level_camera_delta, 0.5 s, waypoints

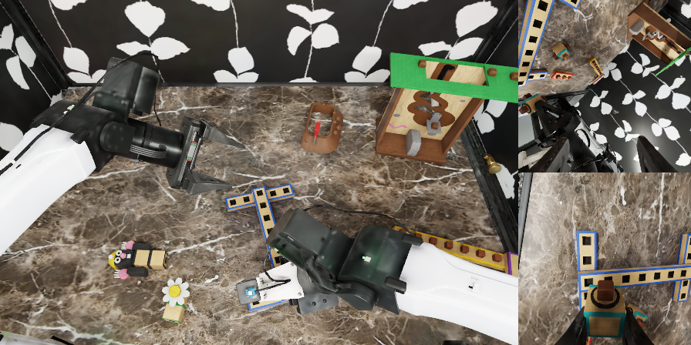R 51 595 153, -30 94 18, -20 -25 95, 31. L -51 459 302, 86 51 5, 34 -64 69, 64. Camera 712, -1 85 53, 100 1 0

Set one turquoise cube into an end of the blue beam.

R511521493496501493469 L500500500500500500501
